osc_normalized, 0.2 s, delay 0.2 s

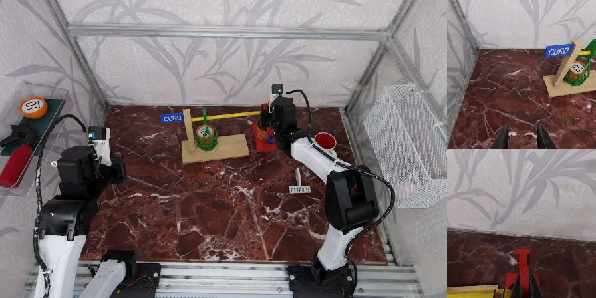R 535 -155 232, 93 11 -36, 12 -99 0, 7. L 246 302 334, 87 0 -49, 0 -100 0, 27. Camera -146 6 945, 57 0 -82, 2 -100 1

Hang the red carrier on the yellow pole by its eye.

[0.003, 0.001, 0.004, 0.000, 0.000, 0.000, 1.00, 0.000, 0.000, 0.000, 0.000, 0.000, 0.000, 0.41]
